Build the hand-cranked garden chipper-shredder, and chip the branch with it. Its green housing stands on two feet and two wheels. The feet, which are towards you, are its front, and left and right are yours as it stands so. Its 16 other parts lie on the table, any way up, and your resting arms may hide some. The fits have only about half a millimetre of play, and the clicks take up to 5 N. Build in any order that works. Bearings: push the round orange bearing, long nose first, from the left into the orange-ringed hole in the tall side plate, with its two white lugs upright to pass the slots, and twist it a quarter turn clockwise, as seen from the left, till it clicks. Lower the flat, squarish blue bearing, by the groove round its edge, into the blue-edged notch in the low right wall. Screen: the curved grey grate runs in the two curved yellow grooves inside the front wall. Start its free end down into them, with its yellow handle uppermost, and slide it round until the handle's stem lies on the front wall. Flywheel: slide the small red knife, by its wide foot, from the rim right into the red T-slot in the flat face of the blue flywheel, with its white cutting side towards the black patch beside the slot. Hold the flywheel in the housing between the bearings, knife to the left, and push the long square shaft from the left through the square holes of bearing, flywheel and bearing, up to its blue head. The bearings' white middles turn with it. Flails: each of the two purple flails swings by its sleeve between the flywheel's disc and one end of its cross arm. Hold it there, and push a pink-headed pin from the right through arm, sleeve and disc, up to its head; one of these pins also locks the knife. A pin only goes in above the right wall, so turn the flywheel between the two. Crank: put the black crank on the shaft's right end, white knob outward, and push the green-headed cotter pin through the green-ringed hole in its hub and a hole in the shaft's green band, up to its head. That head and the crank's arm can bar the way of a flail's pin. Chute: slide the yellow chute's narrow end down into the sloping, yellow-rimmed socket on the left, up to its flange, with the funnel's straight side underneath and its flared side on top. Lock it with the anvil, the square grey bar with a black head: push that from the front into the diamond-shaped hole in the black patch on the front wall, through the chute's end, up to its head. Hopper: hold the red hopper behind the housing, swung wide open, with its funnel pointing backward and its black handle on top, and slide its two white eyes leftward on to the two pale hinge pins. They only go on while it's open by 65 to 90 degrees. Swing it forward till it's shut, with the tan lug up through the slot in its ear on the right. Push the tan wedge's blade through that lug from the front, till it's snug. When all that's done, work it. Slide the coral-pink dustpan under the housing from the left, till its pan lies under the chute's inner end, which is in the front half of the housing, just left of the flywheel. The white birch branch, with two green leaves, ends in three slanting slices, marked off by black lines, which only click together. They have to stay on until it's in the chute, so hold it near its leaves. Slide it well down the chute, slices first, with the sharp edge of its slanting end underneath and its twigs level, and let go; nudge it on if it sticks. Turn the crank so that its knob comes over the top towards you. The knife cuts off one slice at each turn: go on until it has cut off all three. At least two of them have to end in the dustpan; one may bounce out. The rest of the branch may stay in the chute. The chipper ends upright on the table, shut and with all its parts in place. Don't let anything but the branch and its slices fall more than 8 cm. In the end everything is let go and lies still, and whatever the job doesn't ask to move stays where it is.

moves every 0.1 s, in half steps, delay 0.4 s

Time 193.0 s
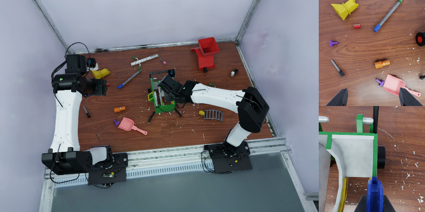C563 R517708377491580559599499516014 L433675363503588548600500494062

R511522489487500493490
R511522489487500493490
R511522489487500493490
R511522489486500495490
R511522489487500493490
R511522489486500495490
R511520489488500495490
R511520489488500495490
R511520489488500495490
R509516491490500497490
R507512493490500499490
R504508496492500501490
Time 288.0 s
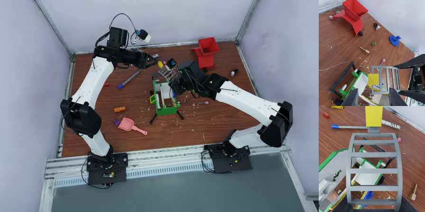C563 R518680377459566563576487564053 L497662391580553529554457428036

R500506498
R500506498
R500506498
R500506498
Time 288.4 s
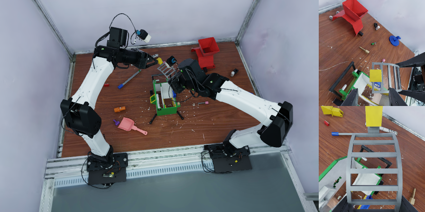C563 R517677378458564564577488563053 L497662391580553529554457428036

R500504498
R500504498
R500504498
R500504498
R502504498 L514504505
R502504498 L523508508500500502500
R502504498 L527508510
R502504498 L523508516
R502504498 L514500519504496502500
R502504498 L512496521506496501500
R502504500 L508494519508496501500
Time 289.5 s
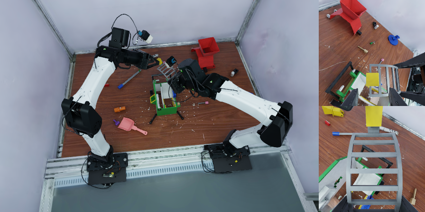C563 R517678378457564564576488563053 L499663391580553526553455428036

R502504500 L508490519508496501500
R502502498 L511490517508496501500
L512494517508496501500
L511492517508496501500
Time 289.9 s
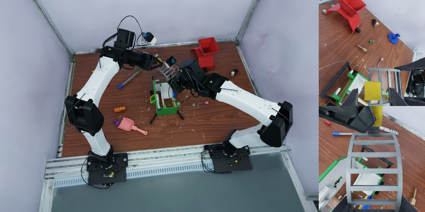C563 R517678378457564564576488563053 L503667392580555525553454429036

L505490516508496501500
L501488516508496501500
L499488514508496501500
L499488514508498499500
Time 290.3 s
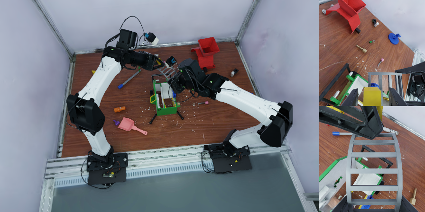C563 R517678378457564564576488563053 L505667392580555525553455429036

L499488514508498499500
L499488512506498499500
L497490508
L497492506
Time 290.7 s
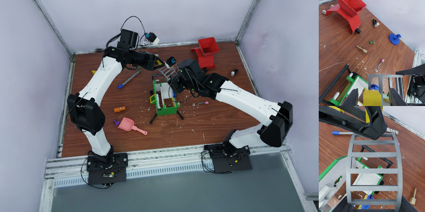C563 R517678378457564564576488563053 L505667392580555526554455429036

L498496504
L498496502
hold
hold
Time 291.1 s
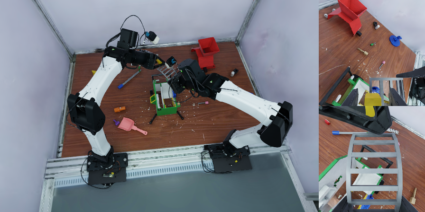C563 R517678377457564564576488563053 L505666394580554527554457428036

hold
L500502498500500502464
L500502498500500502464
L500500498498500500485
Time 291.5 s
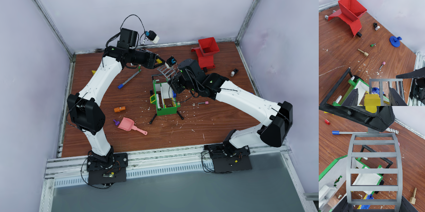C563 R517678377457564564576488563053 L505666394580553528554457428036

L498500498498500500486
L500500498498500500486
hold
hold
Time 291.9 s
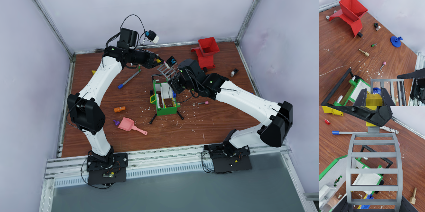C563 R517678377457564564576488563053 L505666394579554528555458428015

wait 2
R500500500502500500515
R500500500502500500515
R500500502502502500514
R500496502
R500494502
R498494502
R507480487
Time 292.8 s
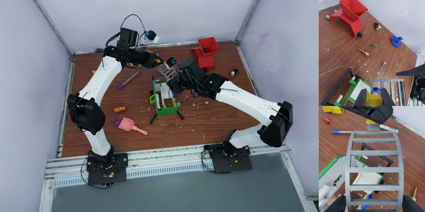C563 R517679377458565563576488563066 L505666394579554528555457428015

R516468473
R523460464
R530460463
R522474476
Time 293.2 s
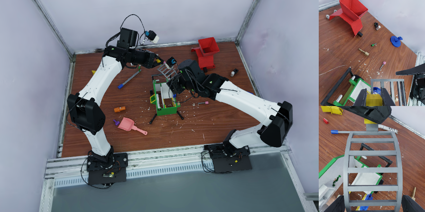C563 R517678377458564564577487563066 L505666394579554528555457428015

R515486487
R509496495494502497500
R504498496
R502494498
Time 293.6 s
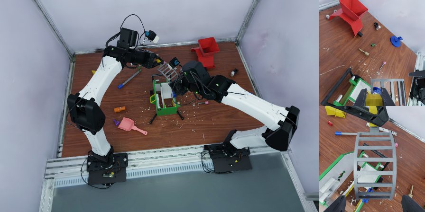C563 R520672372456562565576487564066 L505666394579554528555457428015

R502494498
hold
hold
R500504500
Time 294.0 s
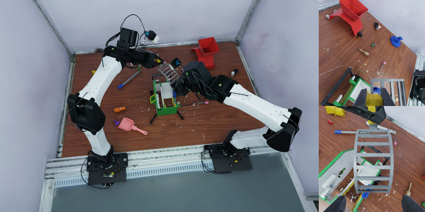C563 R521672372457563565576486563066 L505666394579554528555457428015

R498504502
R496504502
hold
hold
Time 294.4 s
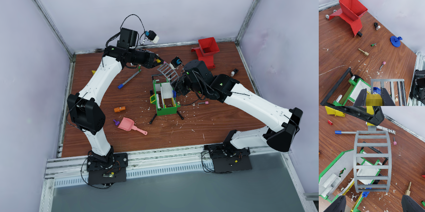C563 R522672371458564564576487563066 L505666394579554528555457428015

hold
hold
R512484483502498504500 L505508492502508502490
R525472466501498508500 L511512485503516506490
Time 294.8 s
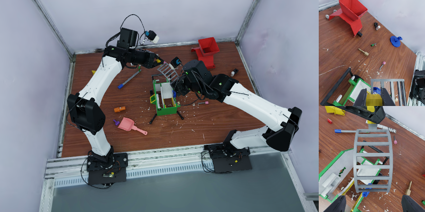C563 R521672371458565564576487563066 L505666394580554528554457428015

R547484450503496514500 L519520472507528511490
R562504439504496520500 L528524460507538515490
R549522452503496514500 L523516464507532513490
R537540463501498514500 L522510462507532511490
R531548473503498516500 L518510459507532511490
R535562471503500514500 L520510462505532511490
R539548469505500516500 L524520456507538515490
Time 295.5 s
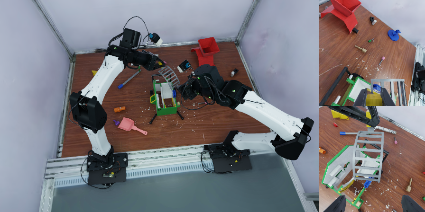C563 R530670363451559564576492565066 L508669391580557519546461420015

R535528473508500521500 L524528452507542517490
R519516486507500517500 L522540454507546517490
R509510495503500510500 L516548457505546516490
R496502504 L505538466503534512490
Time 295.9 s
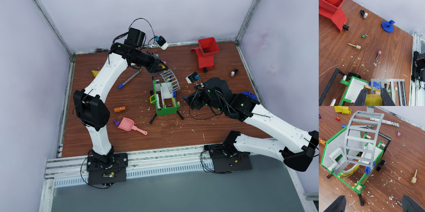C563 R536680357448557564576496565066 L511670387579560510536467413015

R495506506 L499536472501524510490
R497508506 L496530476501518506490
R499508506 L498532482499516506490
R500508504 L500530482497512506490
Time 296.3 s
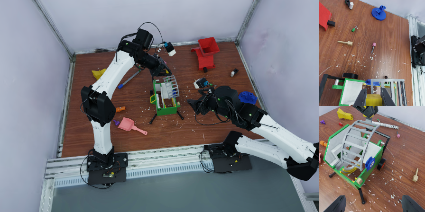C563 R539680355444551565576500565066 L515676383576565497520472406015

R500506502 L501528484496510504490
L499530484496508504490
L499530486496506504490
L501528490496504502490
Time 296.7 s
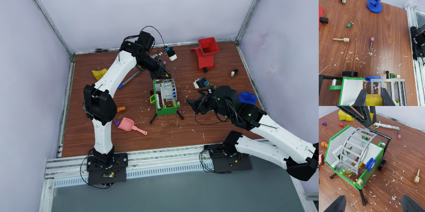C563 R539680355443550565576501565066 L515679382574567494515475404015

L503522492
L503518492
L501510492
L501504490
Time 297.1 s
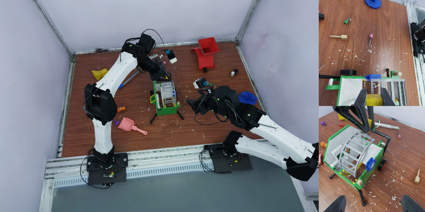C563 R539681355443550565576501565066 L514683381573568492514474405015

L501498490
L501498488
L499498488
L499498488
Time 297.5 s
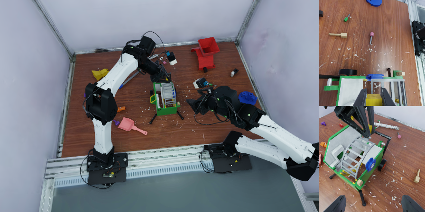C563 R539681355444550565576501565066 L515686381573568492514474405015

L499498488
L499498488
L499498488
L499498492
L498496496
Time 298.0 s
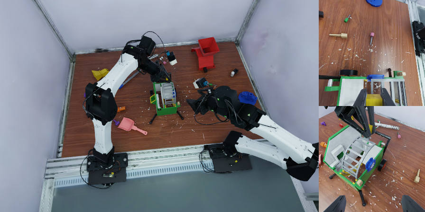C563 R539681355444550565576501565066 L515686381573568492513474404015

L498494498
L500494498
L500494500
L500494500
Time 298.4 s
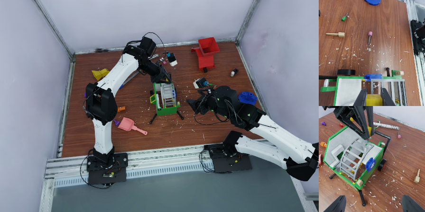C563 R539681355444550565576501565066 L515686380573568490512473405015

L500494500
L500494500
L500496500
hold
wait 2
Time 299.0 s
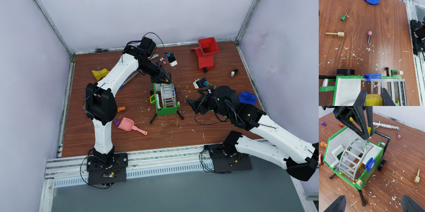C563 R539681355444550565576501565066 L515686380573568490512472405015

hold
L502500496506500503490
L503498492512500503490
L503494490520498504490
L502494496524496504490
L500494502528496505490
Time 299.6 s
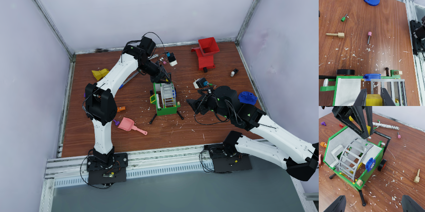C563 R539681355444550565576501565066 L515685379573568490512473405015

L501498508528494505490
L501504508528494507490
L501504510528494507490
L501502510530492507490
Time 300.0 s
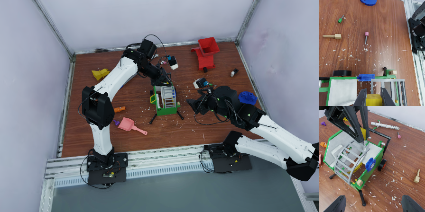C563 R539681355444550565576501565066 L516684375573568494510480403015

L501502510530492505490
L499502510532492505490
L501500510534492505490
L501500508538492505490
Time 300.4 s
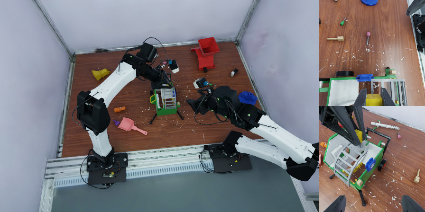C563 R539681355444550565576501565066 L516684372572570500510491401015

L503500508540492506490
L503498514536492505490
L502498520534490503490
L502498522534490503490
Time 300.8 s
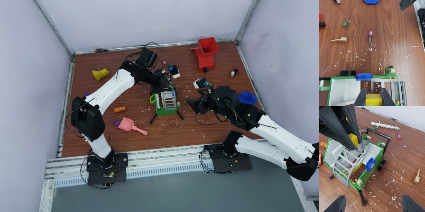C563 R539681355444550565576501565066 L516685368571570509510503400015

L501502516534492503490
L503498516532492503490
L502494520532492503490
L504492526526492502490
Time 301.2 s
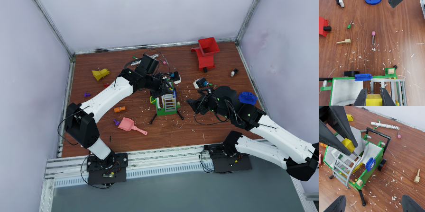C563 R539681355444550565576501565066 L516685366570570517510514401015

L501494528520492502490
L499494528514492501490
L500496526512492501490
L500494526512492501490
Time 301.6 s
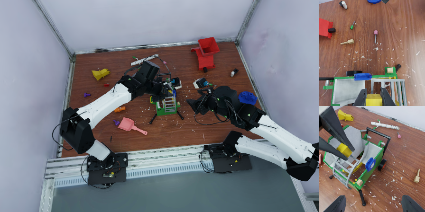C563 R539681355444550565576501565066 L517686363569568525509525404015

L500494526512492501490
L500494524510492501490
L500494524510494499490
L500494522508494499490
L500494522508496499490
